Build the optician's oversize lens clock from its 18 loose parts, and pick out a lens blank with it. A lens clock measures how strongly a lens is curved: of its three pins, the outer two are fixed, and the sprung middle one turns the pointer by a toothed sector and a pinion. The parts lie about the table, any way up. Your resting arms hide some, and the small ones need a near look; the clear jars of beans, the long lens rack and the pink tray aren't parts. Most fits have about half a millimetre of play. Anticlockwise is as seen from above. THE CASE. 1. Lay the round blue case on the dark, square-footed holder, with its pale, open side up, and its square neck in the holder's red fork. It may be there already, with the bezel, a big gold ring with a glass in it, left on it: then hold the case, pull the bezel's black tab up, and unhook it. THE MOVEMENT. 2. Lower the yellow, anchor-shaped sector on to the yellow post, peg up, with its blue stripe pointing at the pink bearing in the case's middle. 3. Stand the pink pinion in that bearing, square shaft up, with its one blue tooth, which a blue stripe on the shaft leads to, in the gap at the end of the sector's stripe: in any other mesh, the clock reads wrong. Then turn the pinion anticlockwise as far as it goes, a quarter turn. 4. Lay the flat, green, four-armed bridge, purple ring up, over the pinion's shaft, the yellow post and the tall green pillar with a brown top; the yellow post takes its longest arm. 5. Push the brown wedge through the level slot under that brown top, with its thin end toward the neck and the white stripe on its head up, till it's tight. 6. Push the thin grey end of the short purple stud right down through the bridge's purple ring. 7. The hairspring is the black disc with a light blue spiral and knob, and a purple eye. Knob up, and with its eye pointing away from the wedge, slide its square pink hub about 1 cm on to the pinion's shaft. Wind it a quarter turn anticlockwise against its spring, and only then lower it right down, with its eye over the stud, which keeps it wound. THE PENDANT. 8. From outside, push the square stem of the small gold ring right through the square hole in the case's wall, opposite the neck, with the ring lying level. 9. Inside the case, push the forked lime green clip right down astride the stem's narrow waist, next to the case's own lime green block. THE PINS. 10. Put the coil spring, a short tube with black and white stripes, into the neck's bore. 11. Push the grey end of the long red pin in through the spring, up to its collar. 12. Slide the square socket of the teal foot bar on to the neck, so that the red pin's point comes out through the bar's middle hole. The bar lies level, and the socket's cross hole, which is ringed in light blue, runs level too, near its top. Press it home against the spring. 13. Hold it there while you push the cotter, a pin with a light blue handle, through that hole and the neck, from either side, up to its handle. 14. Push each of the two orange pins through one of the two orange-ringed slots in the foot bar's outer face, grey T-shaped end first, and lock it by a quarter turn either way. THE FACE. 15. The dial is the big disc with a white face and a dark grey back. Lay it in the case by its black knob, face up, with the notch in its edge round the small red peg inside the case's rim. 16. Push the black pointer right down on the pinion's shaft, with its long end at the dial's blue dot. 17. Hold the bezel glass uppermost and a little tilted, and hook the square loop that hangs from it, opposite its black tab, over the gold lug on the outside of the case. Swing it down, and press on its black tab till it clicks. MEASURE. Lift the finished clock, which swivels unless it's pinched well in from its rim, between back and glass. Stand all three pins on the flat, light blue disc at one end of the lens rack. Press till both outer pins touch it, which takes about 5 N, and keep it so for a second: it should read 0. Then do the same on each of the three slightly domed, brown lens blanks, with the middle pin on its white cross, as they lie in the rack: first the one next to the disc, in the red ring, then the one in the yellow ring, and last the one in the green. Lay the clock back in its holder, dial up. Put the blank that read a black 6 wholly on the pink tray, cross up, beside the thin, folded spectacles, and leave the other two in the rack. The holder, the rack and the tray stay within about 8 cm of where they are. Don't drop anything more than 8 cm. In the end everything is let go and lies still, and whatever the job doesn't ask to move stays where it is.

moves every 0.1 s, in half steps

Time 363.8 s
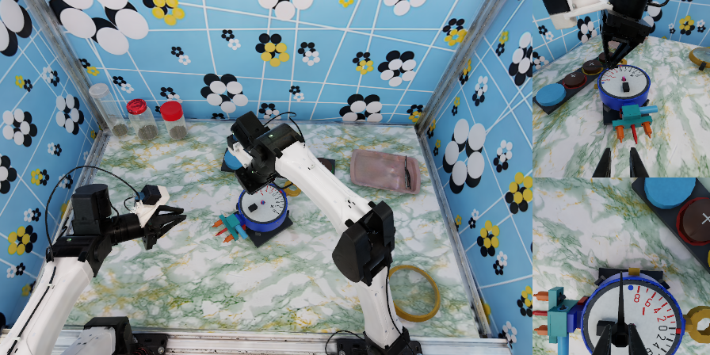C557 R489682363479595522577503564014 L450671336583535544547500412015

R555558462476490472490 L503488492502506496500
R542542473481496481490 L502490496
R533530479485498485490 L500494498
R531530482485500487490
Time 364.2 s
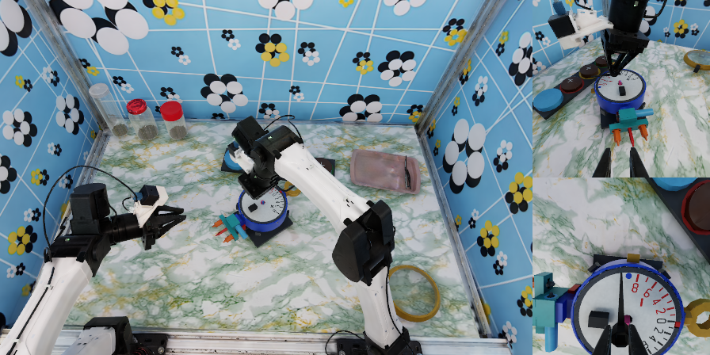C557 R491685362483597519575500567014 L450669335584533542545500411015

R531530482485502487490
R529528482485502487490
R527528482487502489490
R519524487489500491490
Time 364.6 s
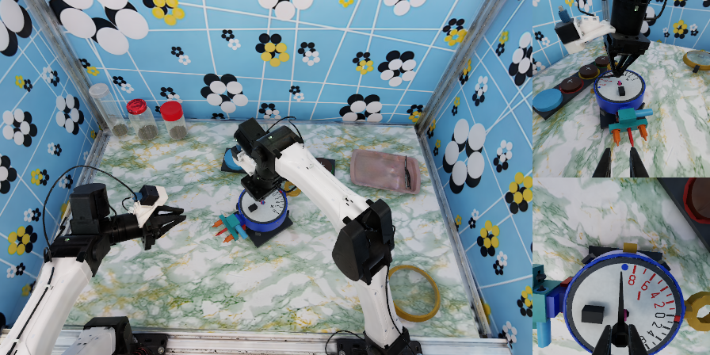C557 R494688360487598514575500566014 L450669335584533542545500411015

R511514489494500494490
hold
R498496500
R498496502
R498496502
R496496502
R498496502
R498496502
R498496502
R498496502
R498496502
R498502502
R498508504502502504490
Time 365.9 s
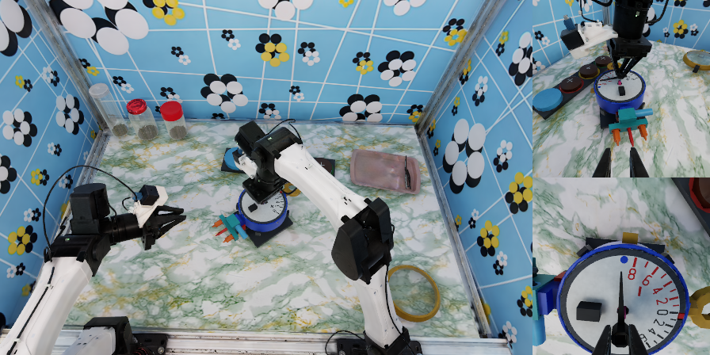C557 R495689359489599512575500566014 L450669335584533542545500411015

R498514504
R498512502
hold
R498494504
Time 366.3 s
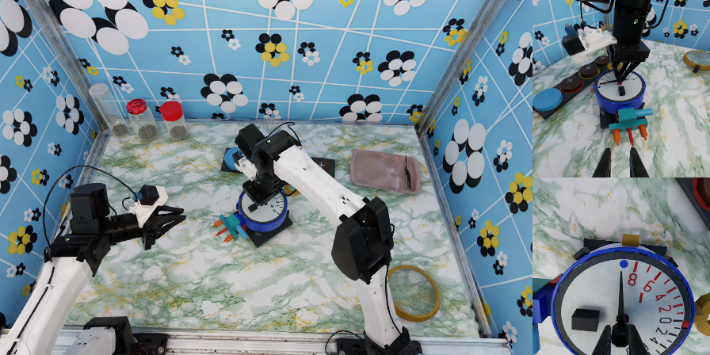C557 R495692359489599512575500566014 L450669335584533542545500411015

R500494502
R500494500
R500492500
R500488498
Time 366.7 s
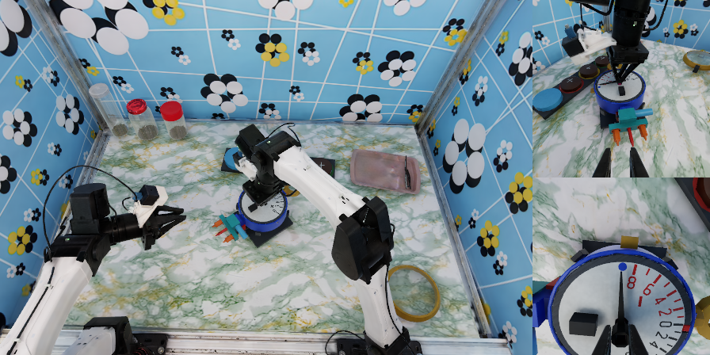C557 R495692360489599512575500566014 L450669335584533542545500411015

R500488498
R500490498
R500494498
hold
